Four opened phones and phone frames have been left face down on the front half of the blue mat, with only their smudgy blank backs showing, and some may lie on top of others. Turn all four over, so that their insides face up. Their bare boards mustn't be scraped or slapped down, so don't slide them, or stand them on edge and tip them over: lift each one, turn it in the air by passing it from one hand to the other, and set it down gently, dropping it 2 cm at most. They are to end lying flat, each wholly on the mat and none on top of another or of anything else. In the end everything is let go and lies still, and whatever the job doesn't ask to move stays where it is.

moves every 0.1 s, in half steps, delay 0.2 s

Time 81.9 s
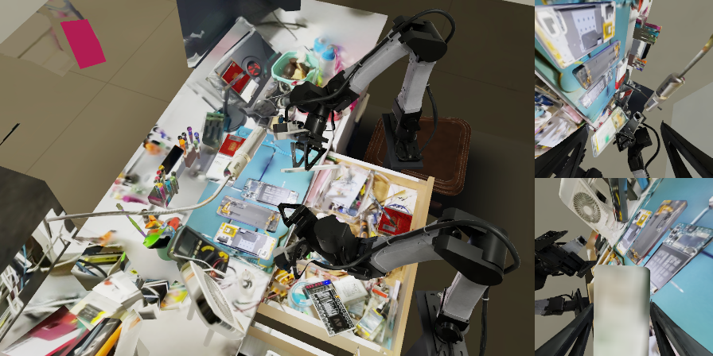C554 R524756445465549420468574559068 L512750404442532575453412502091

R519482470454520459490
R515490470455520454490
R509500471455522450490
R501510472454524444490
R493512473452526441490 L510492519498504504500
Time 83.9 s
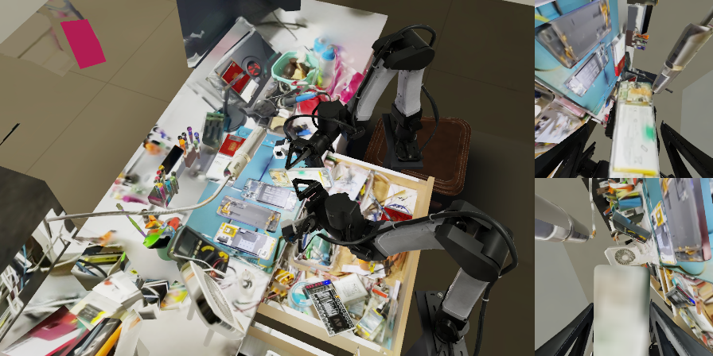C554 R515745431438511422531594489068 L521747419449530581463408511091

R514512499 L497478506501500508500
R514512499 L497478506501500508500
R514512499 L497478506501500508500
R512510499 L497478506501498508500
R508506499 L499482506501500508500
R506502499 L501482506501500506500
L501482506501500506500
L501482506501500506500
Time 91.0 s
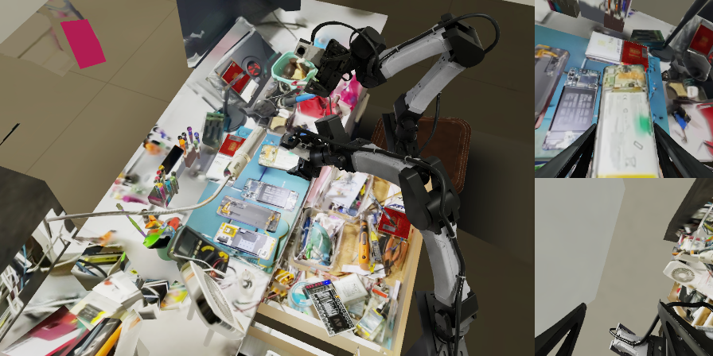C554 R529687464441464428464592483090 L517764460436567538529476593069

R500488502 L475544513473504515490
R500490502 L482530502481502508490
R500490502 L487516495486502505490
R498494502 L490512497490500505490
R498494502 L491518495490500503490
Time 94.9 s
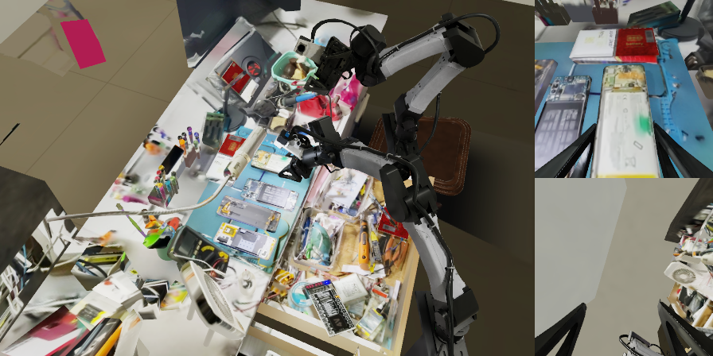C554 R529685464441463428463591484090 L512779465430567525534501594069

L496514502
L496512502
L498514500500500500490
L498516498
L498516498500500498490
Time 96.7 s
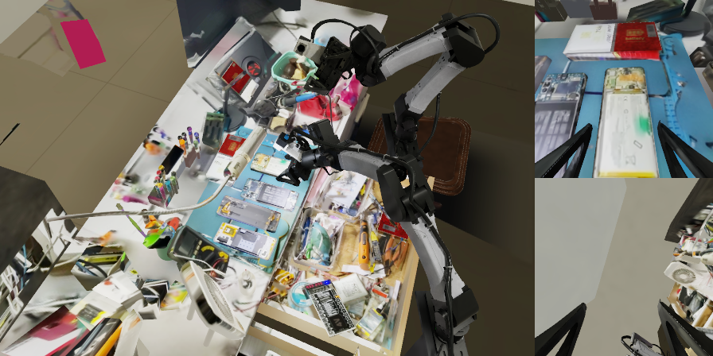C554 R529685464441463428463592484090 L511782465429566525534501594083

L502504500
L500474504504500502500
L497442508510500503500
L500426502511500505500
L504412496511500505500
L515404486508500503500
L526406475506500503500
L544416461
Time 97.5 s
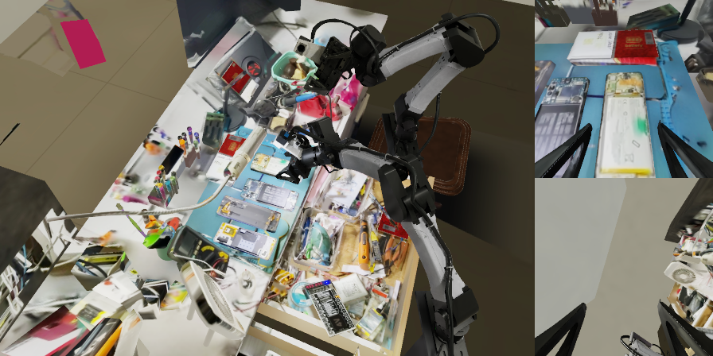C554 R529685464441463428463592484090 L511777466428565526534500594084

L560426456500500498500
L580426454500502498508
L587422451502500498508
L587436443
L580454439504498498500
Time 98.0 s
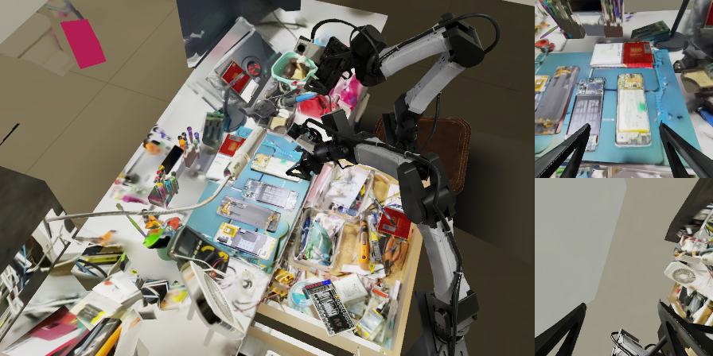C554 R529685464441463428463592484090 L520765459428565525535502594089

L568466443502496496500
L561468447502496496500
L542472463504496498500
L526478475506496497500
L514488482504496498500
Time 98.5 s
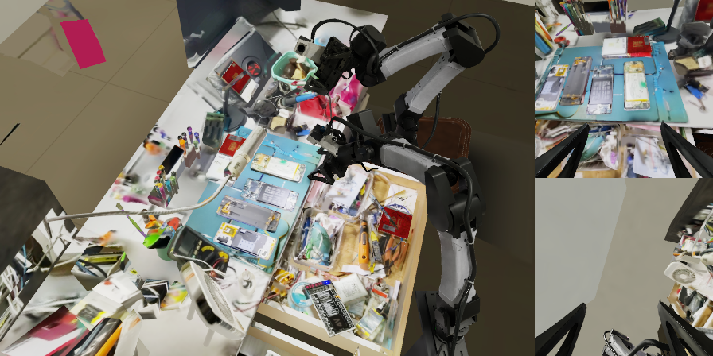C554 R529685464441463428463592484090 L533757450429566525536503593091

L512494483
L512494485
L511492485
L511492487
L511492487
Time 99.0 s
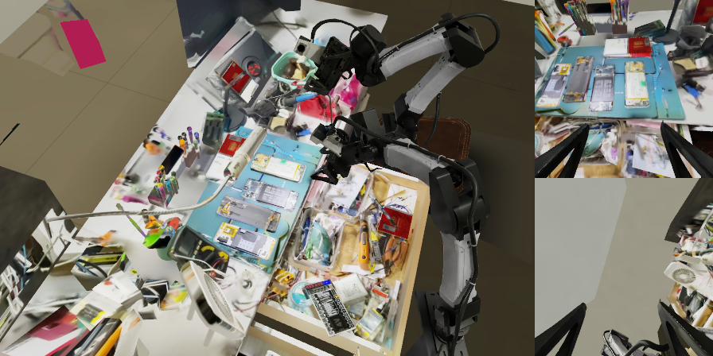C554 R529685464441463428463592484090 L534756449429566524535503594091

L511492487
L511492487
L511492487
L511492489
L507492493
L506496497
hold
L502504498
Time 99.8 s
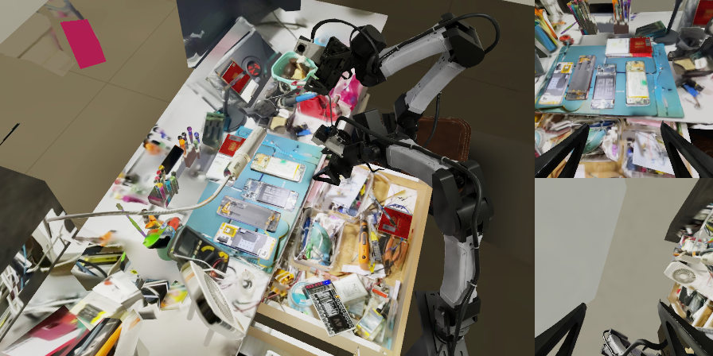C554 R529685464441463428463592484090 L535754448429566525534501594091

L502504498
L502504498
hold
hold
hold
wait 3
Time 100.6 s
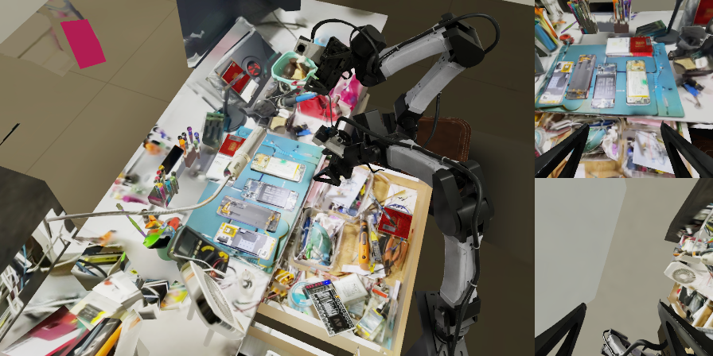C554 R529685464441463428463592484090 L536755447429567524534501594091

hold
hold
hold
hold
hold
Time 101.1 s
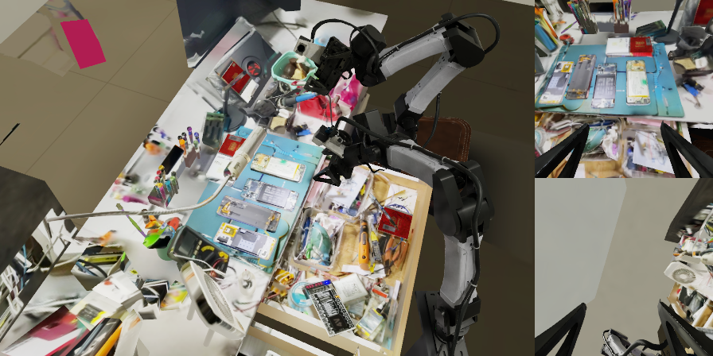C554 R529685464441463428463592484090 L536755447429566524534501594091

hold
hold
hold
hold
hold
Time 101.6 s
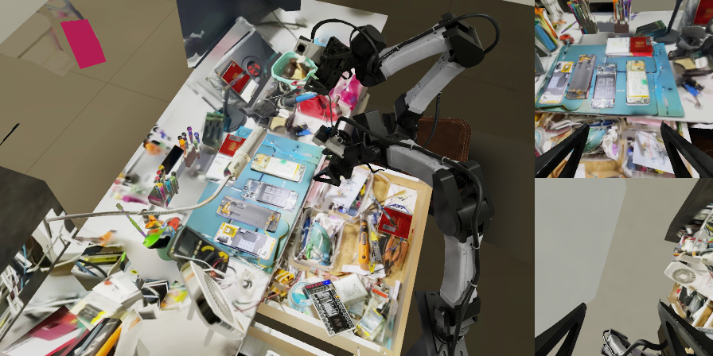C554 R529685464441463428463592484090 L536755447429567524534501594091

done
